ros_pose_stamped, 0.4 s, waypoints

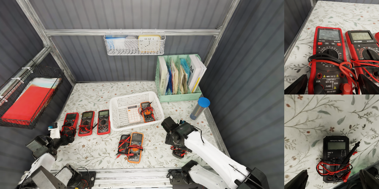R 156 -274 87, 15 -27 -95, -41 -89 19, 87. L 247 427 67, 85 4 -52, 7 -100 3, 85. Camera -52 -58 798, 63 -1 -77, -2 -100 0
right_pose: {position: {x: 0.1556, y: -0.2743, z: 0.0869}, orientation: {x: 0.968, y: -0.198, z: 0.102, w: 0.120}}
right_gripper: {position: 0.0867}
left_pose: {position: {x: 0.2471, y: 0.4271, z: 0.0666}, orientation: {x: -0.871, y: -0.040, z: -0.489, w: 0.003}}
left_gripper: {position: 0.0847}

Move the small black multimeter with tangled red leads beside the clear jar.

right_pose: {position: {x: 0.1483, y: -0.2829, z: 0.0711}, orientation: {x: 0.963, y: -0.205, z: 0.106, w: 0.138}}
right_gripper: {position: 0.0868}
left_pose: {position: {x: 0.2297, y: 0.4038, z: 0.0838}, orientation: {x: -0.884, y: -0.114, z: -0.443, w: 0.093}}
left_gripper: {position: 0.0849}
